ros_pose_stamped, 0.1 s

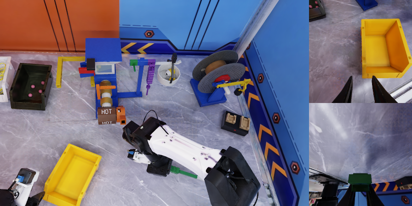R 206 -168 63, -10 -41 -91, 94 -35 6, 20. L 141 233 107, 61 -28 -74, -42 -91 0, 37. Camera 6 2 847, 50 -16 -85, -9 -99 14
right_pose: {position: {x: 0.2057, y: -0.1676, z: 0.0634}, orientation: {x: 0.805, y: 0.553, z: -0.159, w: 0.144}}
right_gripper: {position: 0.0199}
left_pose: {position: {x: 0.1412, y: 0.2325, z: 0.1069}, orientation: {x: 0.912, y: -0.202, z: 0.349, w: 0.077}}
left_gripper: {position: 0.0369}

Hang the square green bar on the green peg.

right_pose: {position: {x: 0.2116, y: -0.1769, z: 0.0917}, orientation: {x: 0.841, y: 0.522, z: -0.090, w: 0.114}}
right_gripper: {position: 0.0068}
left_pose: {position: {x: 0.1412, y: 0.2326, z: 0.1071}, orientation: {x: 0.912, y: -0.202, z: 0.349, w: 0.077}}
left_gripper: {position: 0.0359}
